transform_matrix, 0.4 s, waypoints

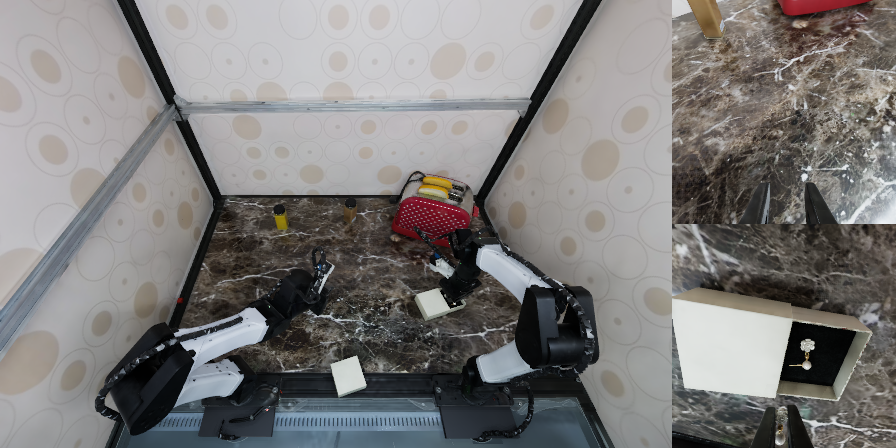R 238 -298 78, -4 -1 -100, 45 -89 0, 10. L 257 85 110, 63 -52 -57, -63 -77 0, 25. Camera -136 54 870, 64 0 -76, 0 -100 0
right matrix: 0.892 0.450 -0.038 0.238 0.450 -0.893 -0.014 -0.298 -0.040 -0.004 -0.999 0.078; gripper: 0.010
left matrix: 0.441 -0.635 0.635 0.257 -0.364 -0.773 -0.520 0.085 0.820 -0.002 -0.572 0.110; gripper: 0.025

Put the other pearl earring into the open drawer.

right matrix: 0.850 0.527 0.006 0.263 0.527 -0.850 0.001 -0.323 0.005 0.002 -1.000 0.048; gripper: 0.005
left matrix: 0.439 -0.636 0.634 0.257 -0.367 -0.772 -0.519 0.085 0.820 -0.005 -0.573 0.110; gripper: 0.024
